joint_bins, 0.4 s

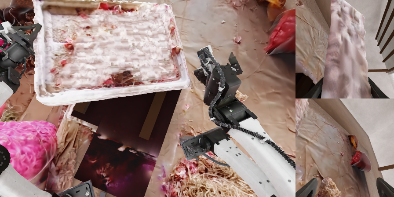R joints 1 49 26 0 41 -37, 283 -415 549, 71 -64 -30, -24 -61 75, 94. L joints -2 133 100 23 50 -73, 613 164 546, 60 -79 -11, -6 -18 98, 64. Camera 131 -56 1015, 22 -13 -97, -36 -93 4

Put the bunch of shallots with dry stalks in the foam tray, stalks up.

83 143 124 130 100 148 255 131 153 142 120 170 140 61
